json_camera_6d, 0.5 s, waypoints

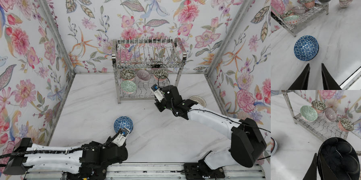R 128 57 867, -36 -11 93, 77 -60 22, 7. L -70 258 769, 34 -19 92, 81 56 -18, 31. Camera 870, 0 -65 -76
{"right": {"position": [0.128, 0.057, 0.867], "rotation": [-0.529, -0.794, -0.301, 0.770, -0.598, 0.224], "gripper": 0.007}, "left": {"position": [-0.070, 0.258, 0.769], "rotation": [0.479, -0.808, -0.344, 0.810, 0.557, -0.181], "gripper": 0.031}}

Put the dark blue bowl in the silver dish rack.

{"right": {"position": [0.124, -0.004, 0.914], "rotation": [-0.446, -0.800, -0.400, 0.813, -0.550, 0.193], "gripper": 0.000}, "left": {"position": [-0.028, 0.238, 0.800], "rotation": [0.446, -0.797, -0.406, 0.787, 0.566, -0.246], "gripper": 0.032}}
